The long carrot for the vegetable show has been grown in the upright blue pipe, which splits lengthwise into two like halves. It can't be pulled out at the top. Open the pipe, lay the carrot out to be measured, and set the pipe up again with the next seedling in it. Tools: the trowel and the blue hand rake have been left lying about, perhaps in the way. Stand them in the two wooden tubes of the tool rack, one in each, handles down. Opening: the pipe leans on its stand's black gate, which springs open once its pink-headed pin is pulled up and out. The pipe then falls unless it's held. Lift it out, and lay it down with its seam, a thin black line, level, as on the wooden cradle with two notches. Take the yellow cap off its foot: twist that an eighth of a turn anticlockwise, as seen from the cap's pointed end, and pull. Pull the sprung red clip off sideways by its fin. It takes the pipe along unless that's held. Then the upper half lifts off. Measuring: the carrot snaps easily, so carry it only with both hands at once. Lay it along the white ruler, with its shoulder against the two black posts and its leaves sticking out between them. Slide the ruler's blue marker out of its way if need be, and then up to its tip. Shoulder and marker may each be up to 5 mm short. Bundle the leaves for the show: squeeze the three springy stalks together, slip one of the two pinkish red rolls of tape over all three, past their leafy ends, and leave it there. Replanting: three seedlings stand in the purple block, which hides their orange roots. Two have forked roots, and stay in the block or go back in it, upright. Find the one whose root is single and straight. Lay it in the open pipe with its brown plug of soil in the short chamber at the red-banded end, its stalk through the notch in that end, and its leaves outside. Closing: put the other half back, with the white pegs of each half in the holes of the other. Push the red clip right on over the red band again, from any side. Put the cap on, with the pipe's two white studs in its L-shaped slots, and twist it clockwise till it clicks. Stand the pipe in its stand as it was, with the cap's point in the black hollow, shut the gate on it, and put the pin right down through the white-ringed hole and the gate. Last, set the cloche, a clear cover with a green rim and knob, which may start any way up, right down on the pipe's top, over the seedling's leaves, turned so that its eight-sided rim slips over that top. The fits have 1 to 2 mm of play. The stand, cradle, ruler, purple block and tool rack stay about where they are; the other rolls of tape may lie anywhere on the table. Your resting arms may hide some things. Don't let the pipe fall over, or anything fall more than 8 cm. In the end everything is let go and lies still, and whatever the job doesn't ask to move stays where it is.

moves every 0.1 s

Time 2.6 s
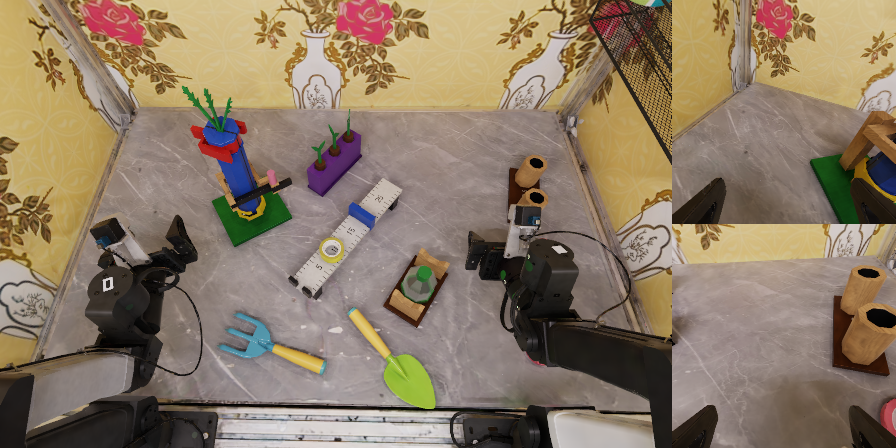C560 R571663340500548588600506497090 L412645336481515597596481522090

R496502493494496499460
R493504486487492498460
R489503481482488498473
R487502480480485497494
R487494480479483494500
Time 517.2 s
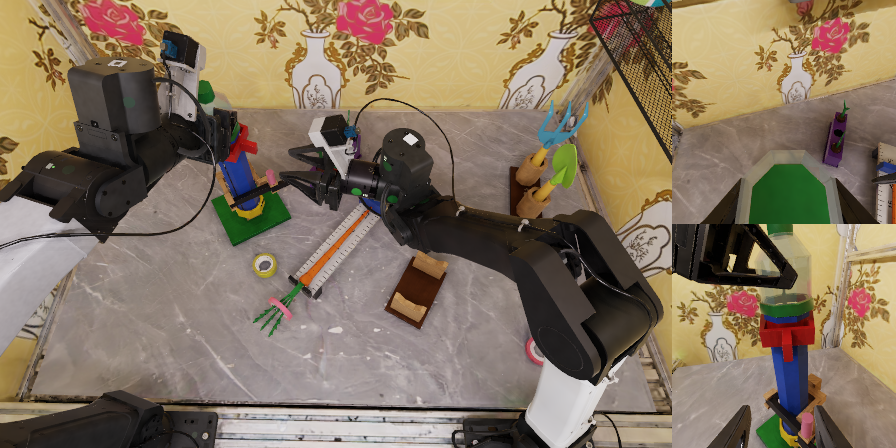C560 R474619349403501524524503597043 L451597358520545587596508474056

L500510498496500501500
L500511497496500501500
L500511497496500501500
L500511497496500501500
L500511497496500501500
L500511497496500501500
L500511497496500501500
L500511497496500501500
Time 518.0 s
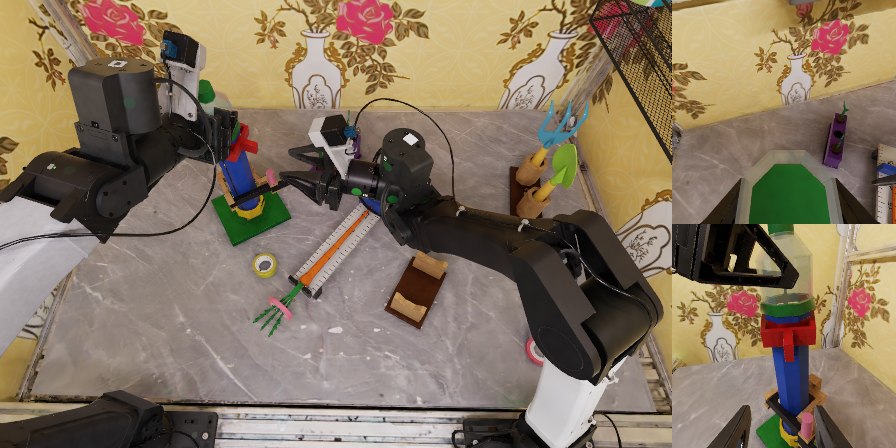C560 R474619349403501524524503597043 L451597359520544587596507474056

L499510497496500501500
L499510497496500502500
L499510497496500502500
L499510497496500502500
L499510497496500502500
L499511497496500502500
L499510497496500502500
L499510497496500502500
L499510497496500501500
L498510497496500501500
L498510497496500501500
L499510497496500502500
L499510497496500502500
L499510497496500502500
L498510497496500502500
L499508496496500501500
L500507496497500501500
L500506495497500501500
L500505494
L499505493
L500505493
L499505493498500501500
L500505492
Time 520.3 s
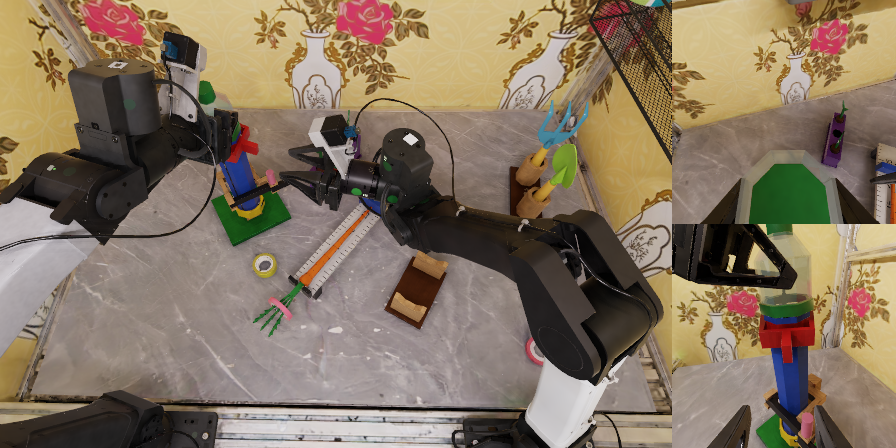C560 R474619349403501524524503597043 L451597358520544587596507474056

L500505491
L501505491
L501504493
L501504494
L500504494497501501500
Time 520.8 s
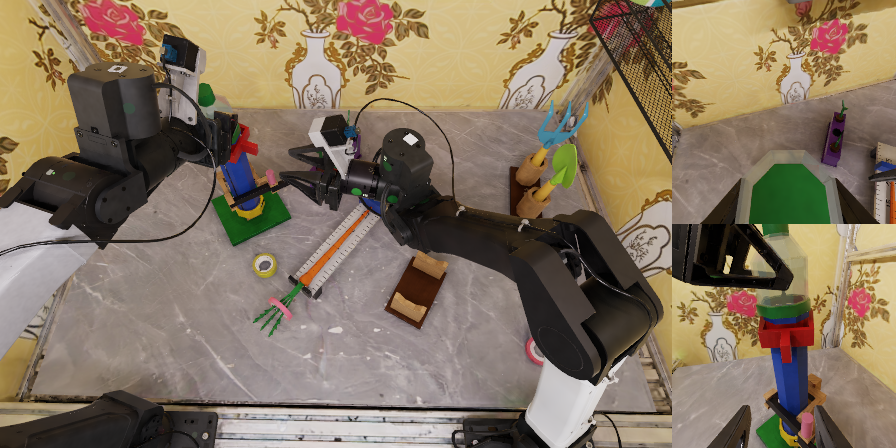C560 R474619349403501524524503597043 L451597357520544587596507474056

L500504494
L501504494498501501500
L500504494
L500504494
L501504494497501501500
L501504494497501501500
L501504494497501501500
L501504494497501501500
L501504494497501501500
L501504494497501501500
L501504494497501501500
L500504495
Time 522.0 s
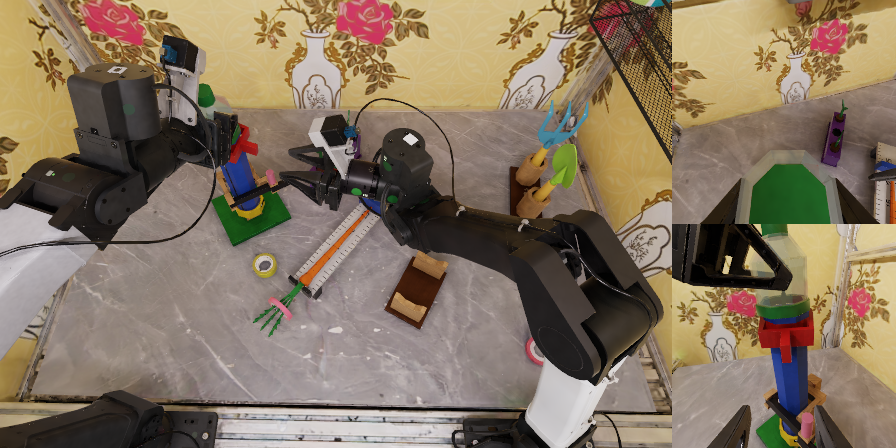C560 R474619349403501524524503597043 L451597357520544587596507474056

L500503496
L500502497
L500502497
L500502498
L500502499
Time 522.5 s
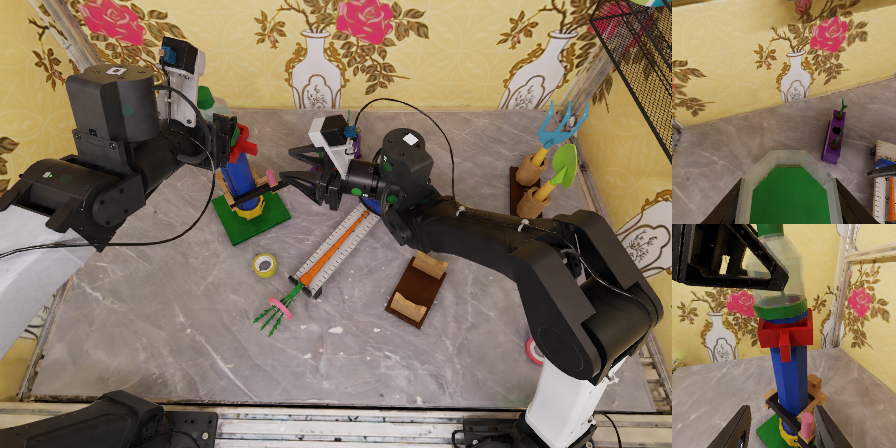C560 R474619349403501524524503597043 L451597356520545587596507474056

L500502499
L500502499
L500502499
L500502499
L500502499
L500502499
L500502499
L500501498502501500500
L500500498505501499500
L500500497507500498500
L500499498508500497500
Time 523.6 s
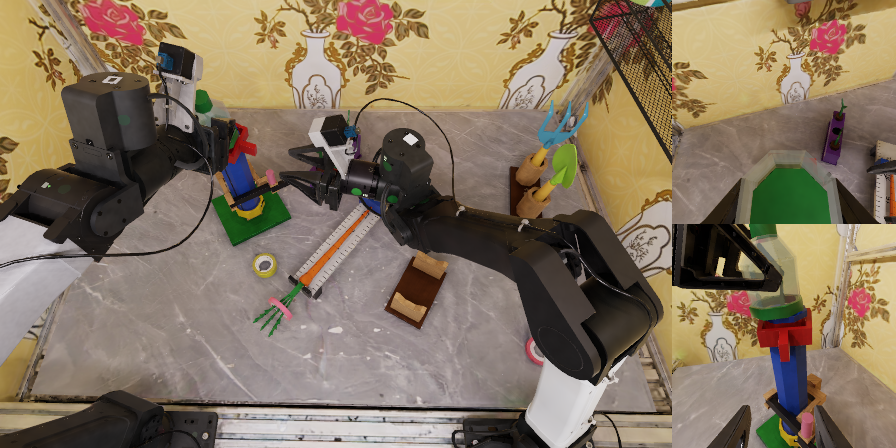C560 R474619349403501524524503597043 L450597355520542588596508474056

L500498500509500496500
L501498502510500496500
L501498503508500497500
L501497504506500498500
L502497504504500498500
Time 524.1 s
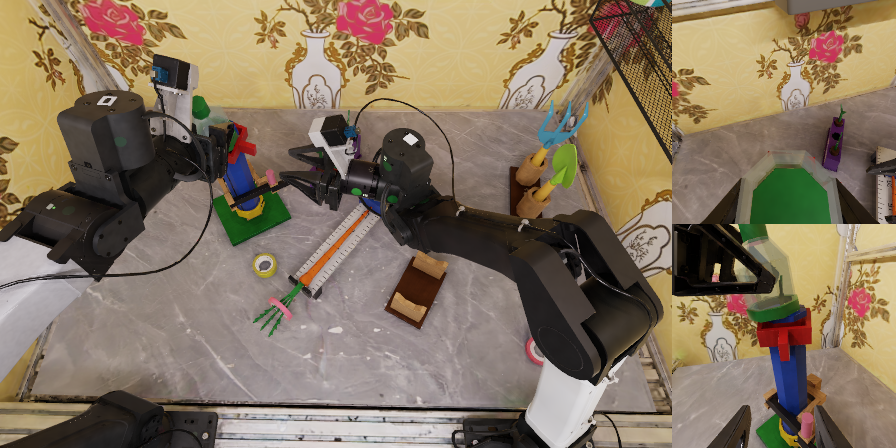C560 R474619349403501524524503597043 L450598354521537591596507474056

L502498504504500498500
L502497504504500498500
L502497504504500498500
L502497505503500498500
L502498505503500498500
L502497505503500498500
L502497505503500498500
L502497505503500498500
L502498505503500498500
L502497505504500498500
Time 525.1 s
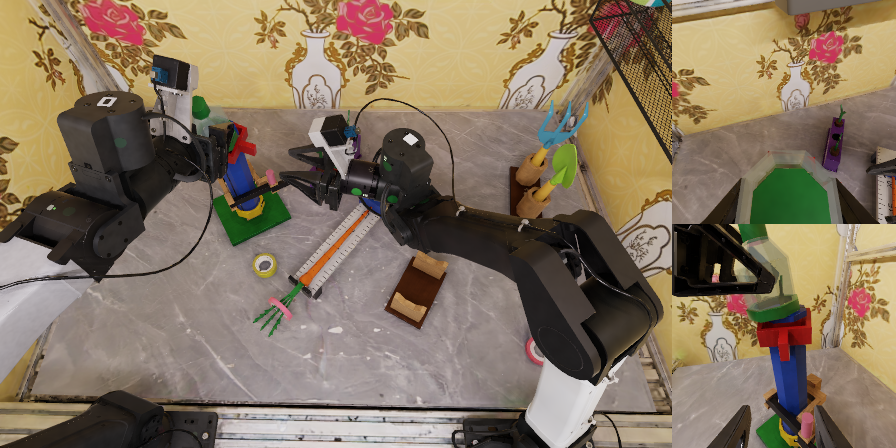C560 R474619349403501524524503597043 L450598354521536591596507474056

L502498504503500498500
L502497504503500499500
L501497504503500499500
L501497504503500499500
L501498504503500499500
L501497504503500498500
L501497504503500498500
L501497504503500499500
L501498504503500499500
L501497504503500499500
L501497504503500498500
L501498504503500498500
L501497504503500499500
L501496504503500499500
L501496504503500499500
L501496504503500499500
L501496504503500498500
L501496504503500498500
L501496504503500499500
L501496504
L501496504
L501496504503500498500
L501496504503500498500
L501496504
L501496504
L501496504
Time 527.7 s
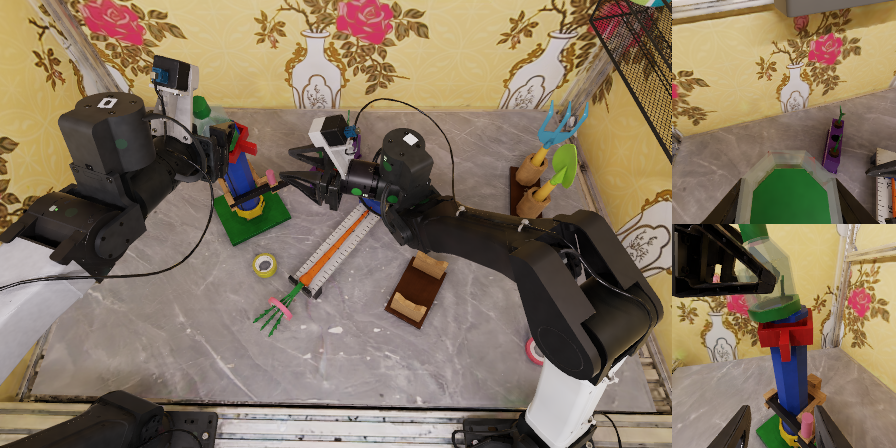C560 R474619349403501524524503597043 L450598354522535591596507474056

L500496503
L500496503
L500496502
L500496502
L500496502
L500496502
L500496502
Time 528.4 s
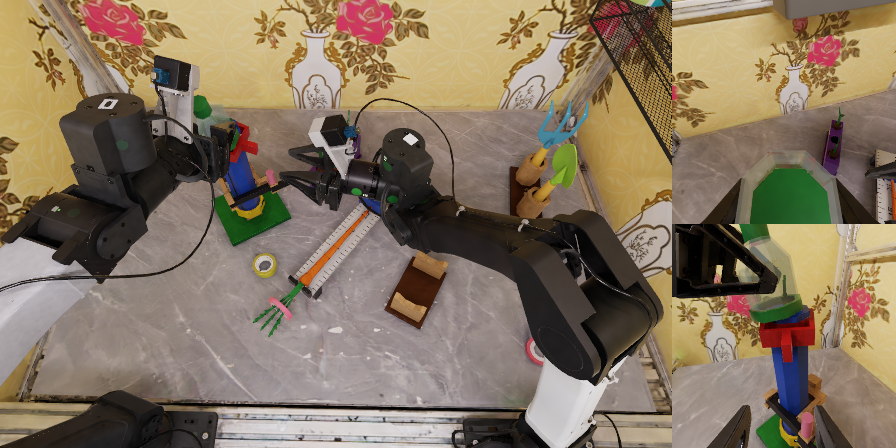C560 R474619349403501524524503597043 L451598354523534591596507474056

L499496502
L499497502
L499497501
L500497501
L500496500
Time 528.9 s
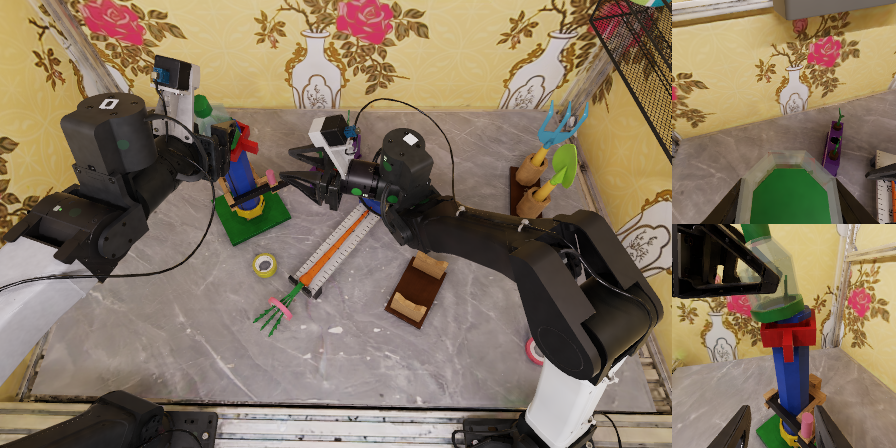C560 R474619349403501524524503597043 L451598354523534591596507474056

L500497500
L500496503
L500496505
L501496507
L502496508
L502495508
L503495508
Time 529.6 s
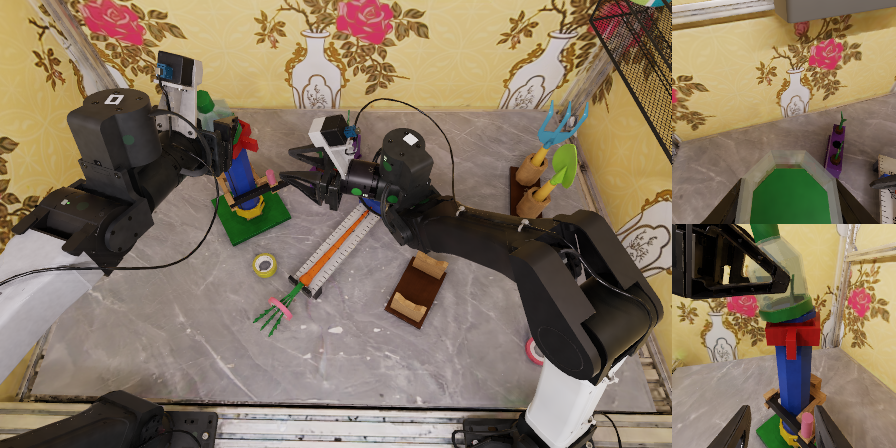C560 R474619349403501524524503597043 L451597357522533592596507474056

L503495508
L503495508
L503495505
L503495503
L502495502
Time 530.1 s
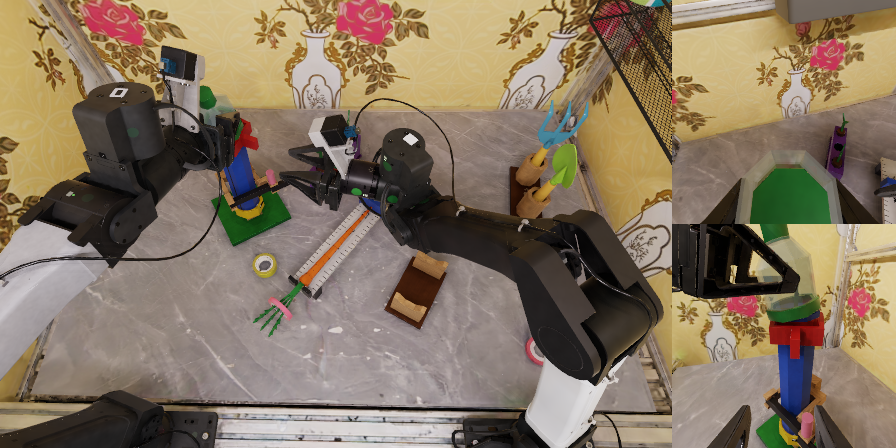C560 R474619349403501524524503597043 L452597359521533592597507475056

L502495502
L502495502
L502495502
L502495502
L502495501
L502495501
L502495501
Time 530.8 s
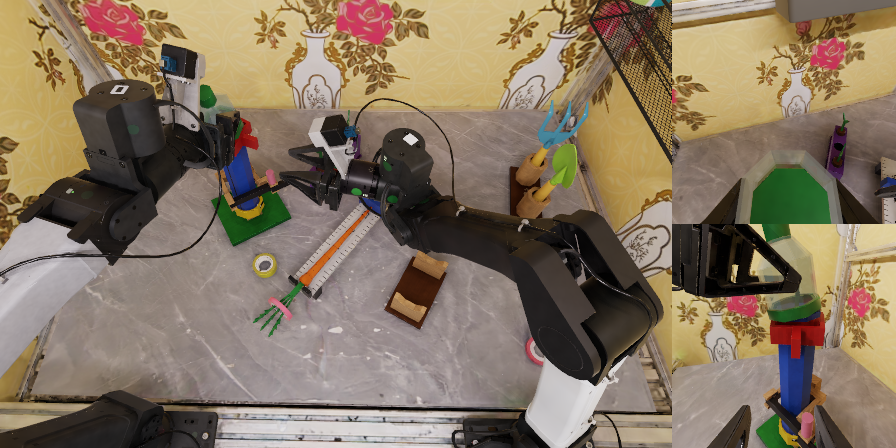C560 R474619349403501524524503597043 L452597359521534592597507475056

L502495500
L502495500
L502495500
L502495500
L502495500
L502495501
L502495500
L502496500
L502496500
L502495500
L502496500
L502495500
L502496500
L502496500
L502496500
L502495500
L502494499
L502494499
L501494499
L502494499
L502494499
L502494499
L502494499
L502494499
L501494499
L501494499
L501495499
L501495499
L501495499
L501494499
L501495499
L501495499
L501495499
L501495499
L501495499
L501495500
L501495499
L501495499
L501495500
L501495500
L501495499
L501495499
L500495498
L500495496
L499495494503500499500
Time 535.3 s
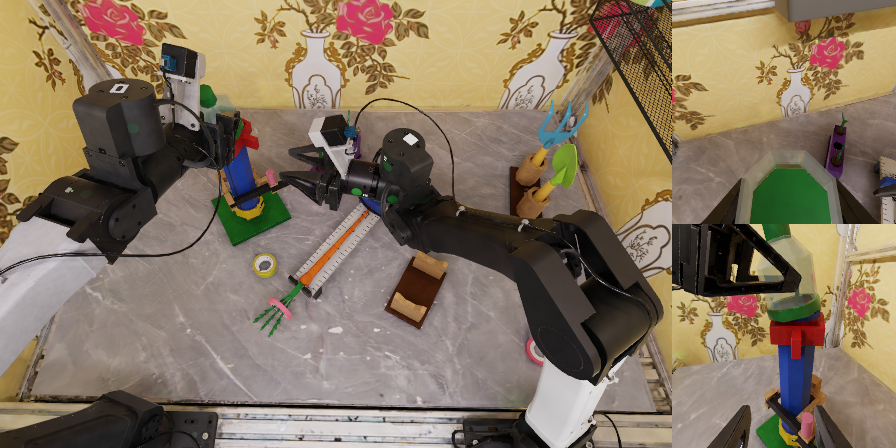C560 R474619349403501524524503597043 L452597359522535591596507475056

L498495493
L498495494
L496495496503499500500
L495496497503498501500
L495496497503498501500
L495496497503498501500
L495496497503498501500
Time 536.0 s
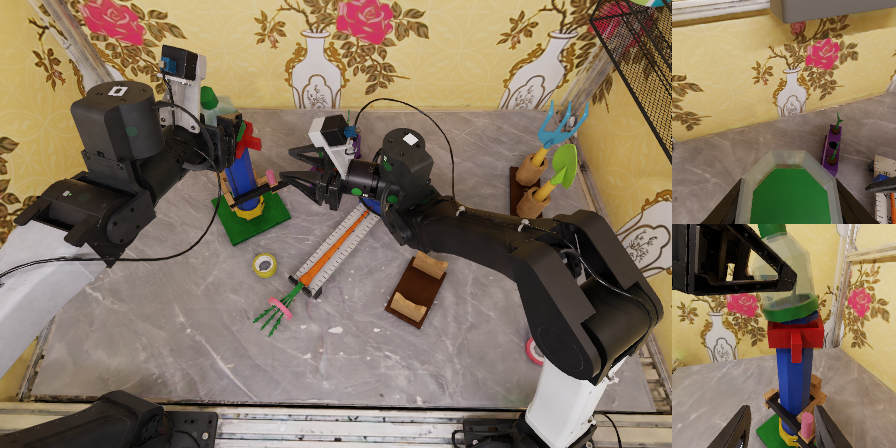C560 R474619349403501524524503597043 L453597358524534591596506473056

L495496497503498501500
L495495498503498501500
L495495500502498501500
L496496502
L497498502
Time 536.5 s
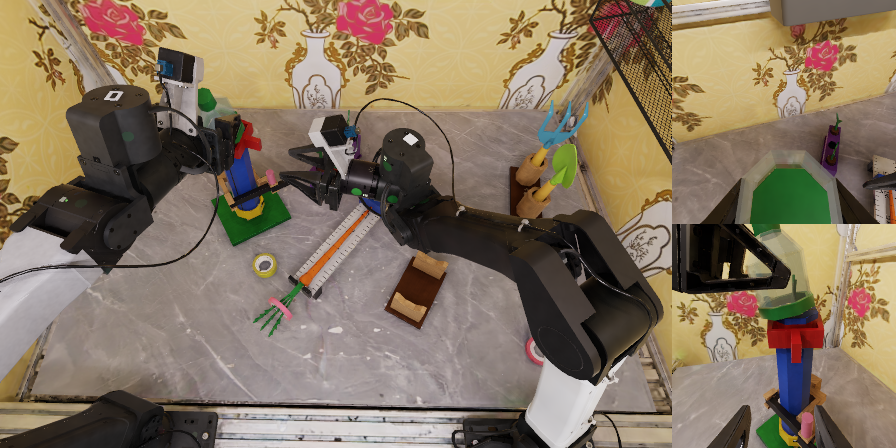C560 R474619349403501524524503597043 L452597357524533591596506473056

L497498502
L497498502
L497498502
L497498502
L497498502
L497498502
L498498502
L498498502
L499499501
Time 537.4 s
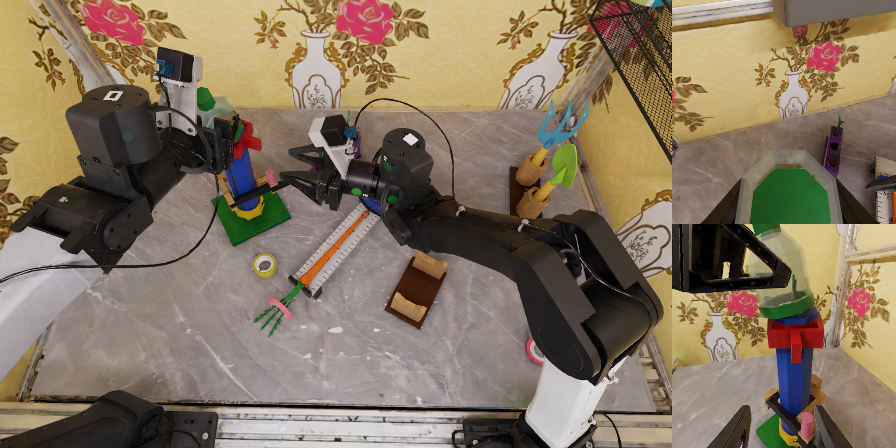C560 R474619349403501524524503597043 L452596357523533592596506474056

L499499501
hold
L500500502498500501500
L500501503496500501500
L500502504494500502500
L501505505492500503500
L500510504493500503500
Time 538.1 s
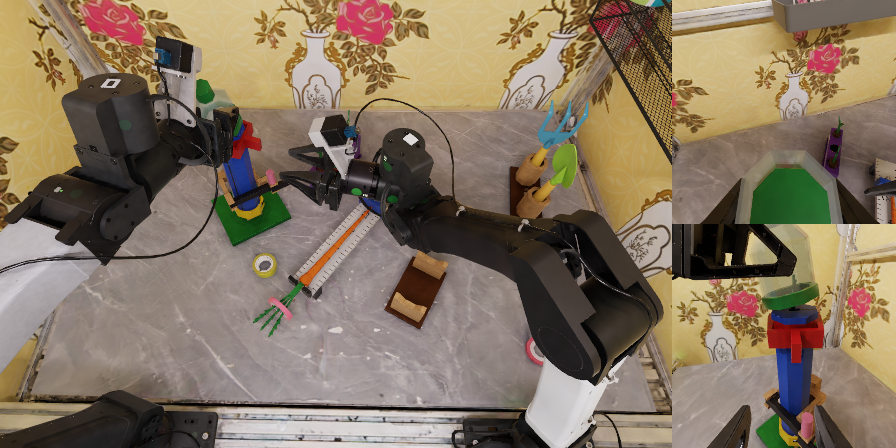C560 R474619349403501524524503597043 L452594358523533591596506474056

L500512502493500502500
L499512500495500502500
L499510501495500501500
L499508501496500501500
L499508501496500501500
L500507501496500501500
L500507501496500501500
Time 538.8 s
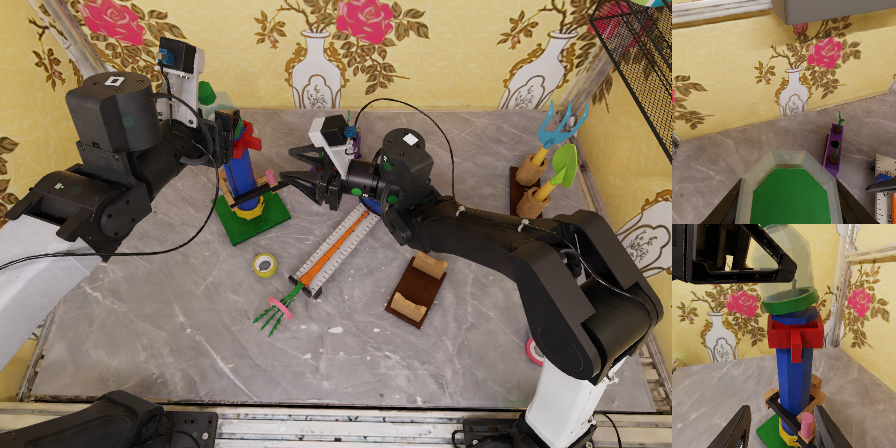C560 R474619349403501524524503597043 L452595358522536591596507474056

L500507501497500501500
L500506502497500501500
L500506502497500501500
L500506502497500501500
L500506502497500501500
L500506502497500501500
L499505501
L499503500
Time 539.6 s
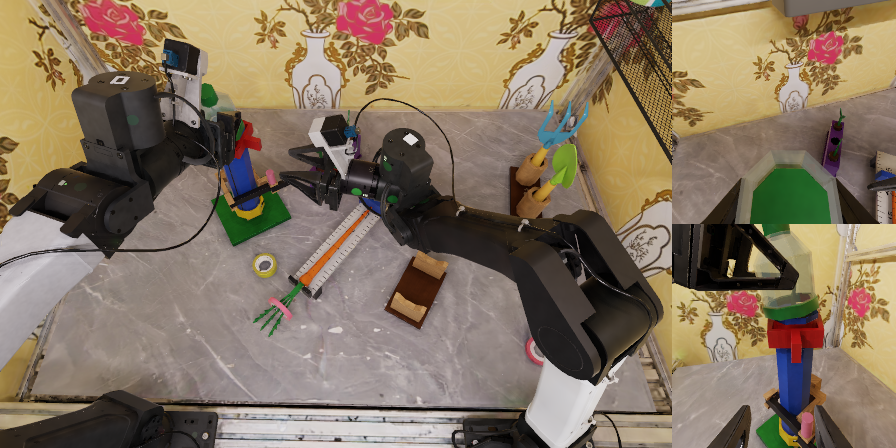C560 R474619349403501524524503597043 L452597358522538590596507474056

hold
hold
L501501501498500501500
L501501503497500501500
L502502505496500501500
L501503506496500501500
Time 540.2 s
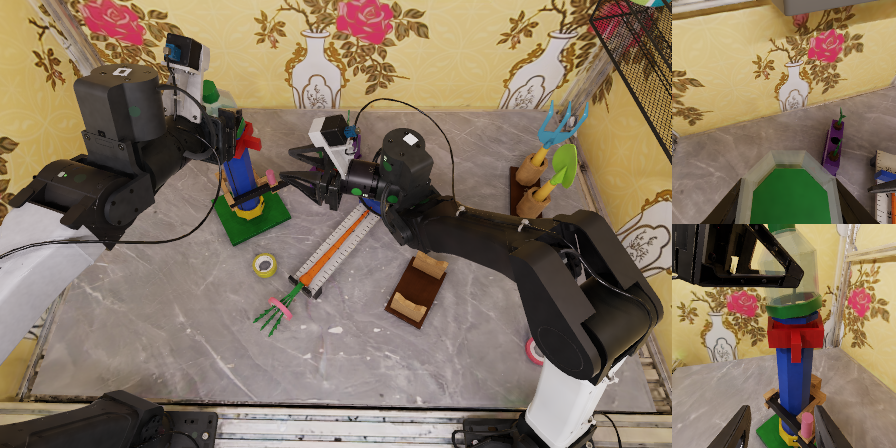C560 R474619349403501524524503597043 L453596359522540589596507474056

L501504504496500501500
L500503501
L501502500
hold
hold
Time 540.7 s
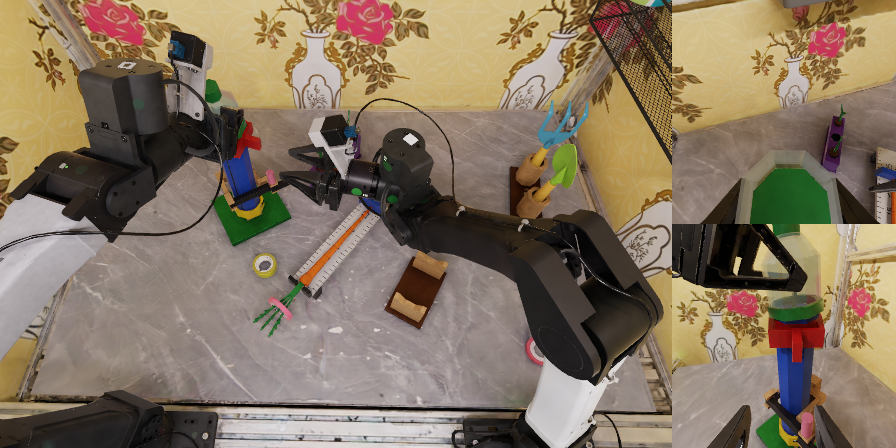C560 R474619349403501524524503597043 L453597360521543588596507473056

hold
hold
L500502502497500501500
L501504503494500502500
L501506503491500503500
L502508503490501503500
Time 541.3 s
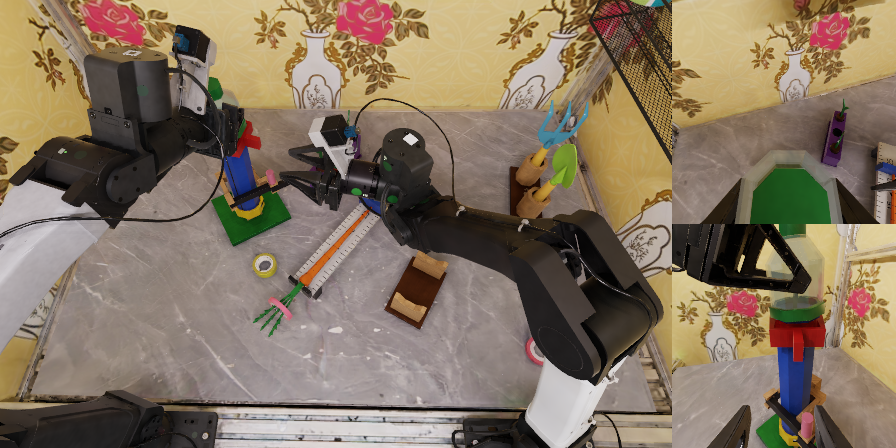C560 R474619349403501524524503597043 L453598361519549585596508473056

L501507502492501502500
L501506500495501501500
L501505499
L501504499
L501503499
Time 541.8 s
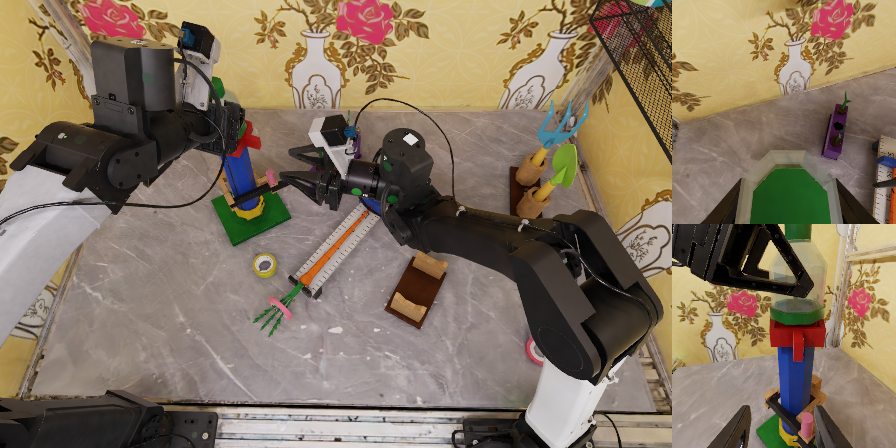C560 R474619349403501524524503597043 L453599361518553583596509473056

L501503499
L501503499
L501503499
L501503499
L501503499
L501503499
L501503500
L501502500
L501502500
L501502500
L501502500
L500502500
L500502500
L500502500
L500502500
L500502500
L500502500
L500502500
L500502500
L501502500
L500502500500500500526
L500502500500500500526
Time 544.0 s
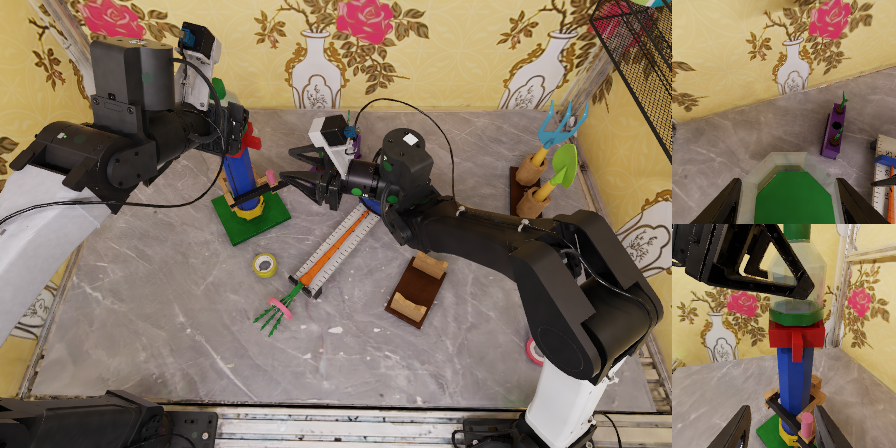C560 R474619349403501524524503597043 L454599361520553582596508472073

L500502500500500500516
L499502500
L499502500
L499502500
L499501500
hold
L496497491
L494495482501499501500
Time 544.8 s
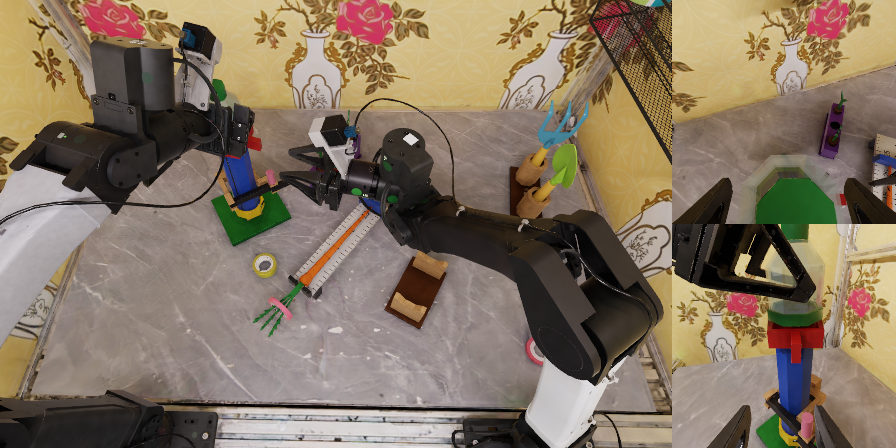C560 R474619349403501524524503597043 L454599361520554582596508471081

L490491472501498501500
L486488464502497502500
L484480459501496502500
L483477456499496503500
L489471455497498502500
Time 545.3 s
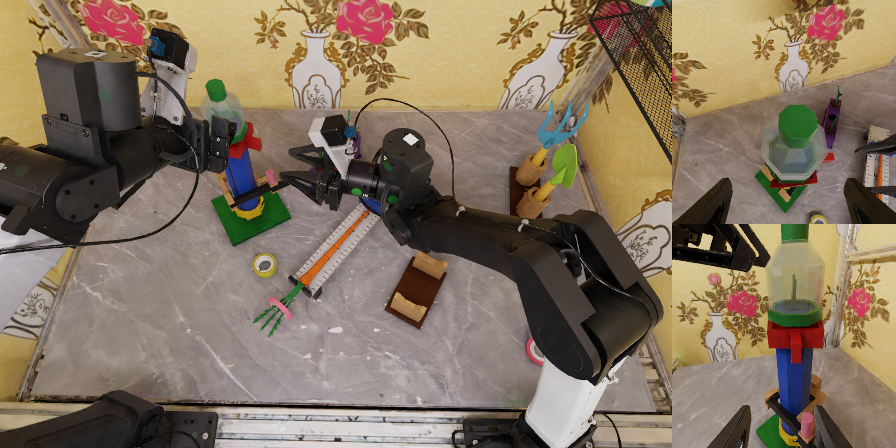C560 R474619349403501524524503597043 L450592349519552583596508472081

L494461454497500501500
L496469466
L495486476
L494504486496497501500
L495509492496497501500
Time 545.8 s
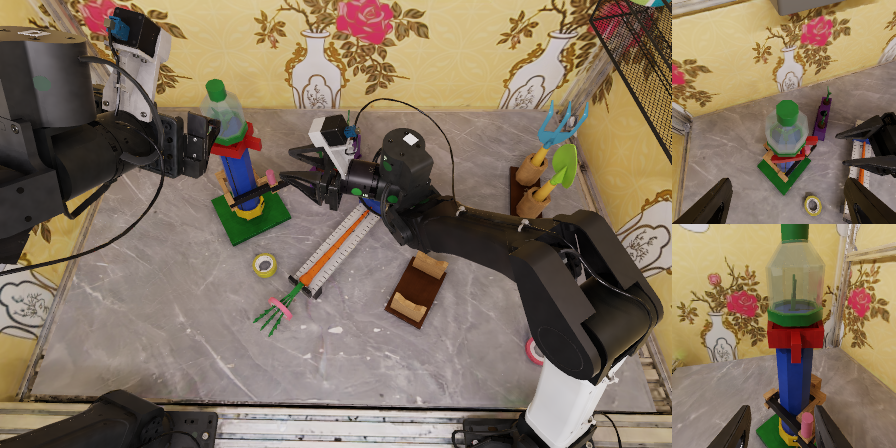C560 R474619349403501524524503597043 L449582341521552583595508470081

L496505494498497501500
L497503495
L497503495
L497502496
L497502496
L497502496
L497502496
L497502496
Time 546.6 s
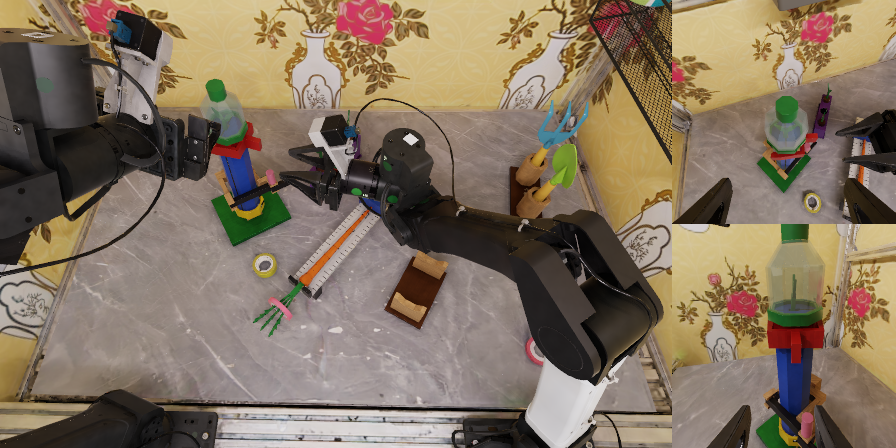C560 R474619349403501524524503597043 L449582340521553582595508470081

L497502496
L497502496
L497502497
L497501497
L498501498
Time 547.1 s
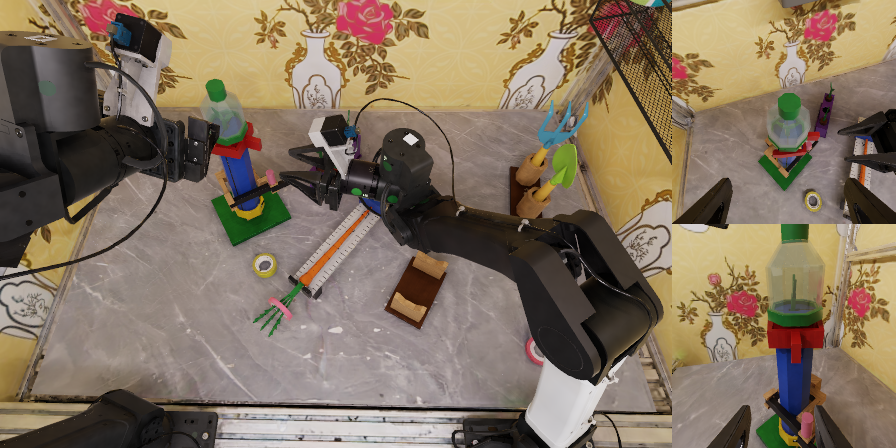C560 R474619349403501524524503597043 L448583340519554582596509472081

L499501498
L499501498
L499500498
L499500498
L499500498
L499500498
L499500498
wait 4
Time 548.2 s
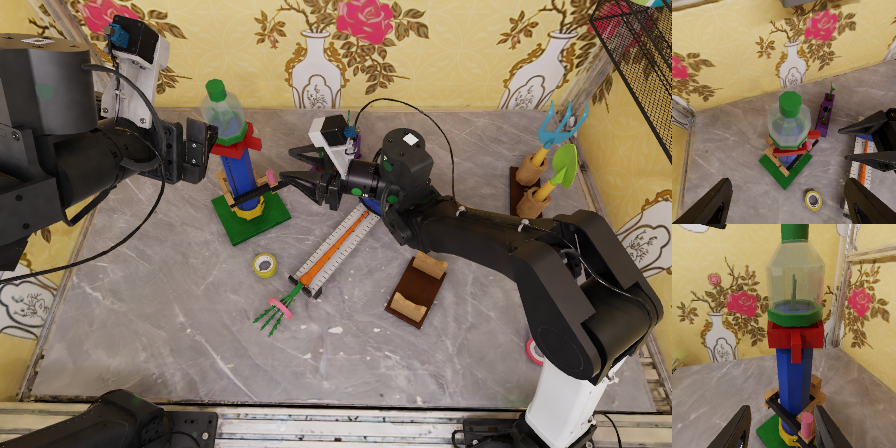C560 R474619349403501524524503597043 L448583339519554582596509473081

hold
hold
hold
hold
hold
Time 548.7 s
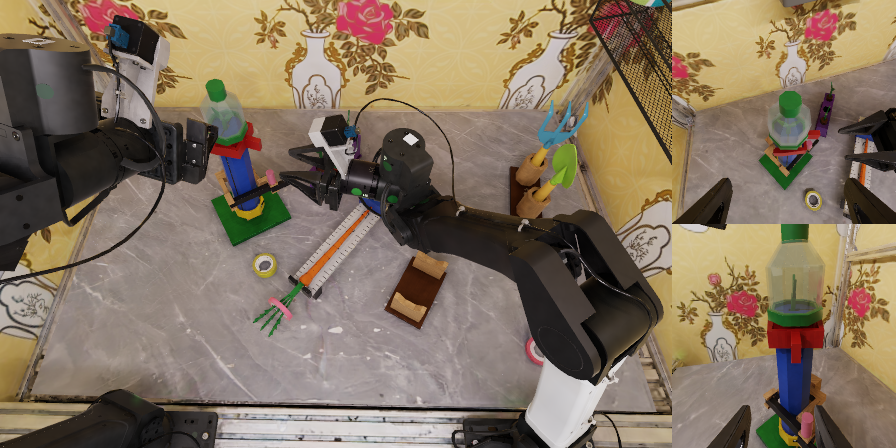C560 R474619349403501524524503597043 L448583339519554582596509473081

hold
hold
hold
hold
hold
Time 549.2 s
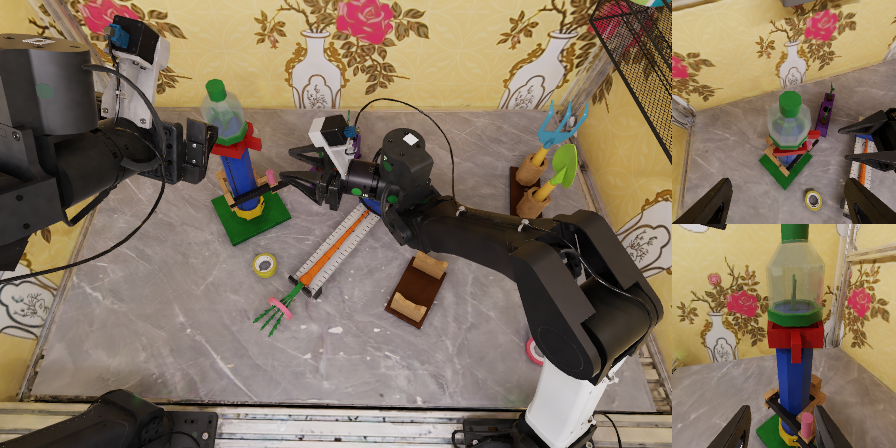C560 R474619349403501524524503597043 L448583339519554582596509473081

done
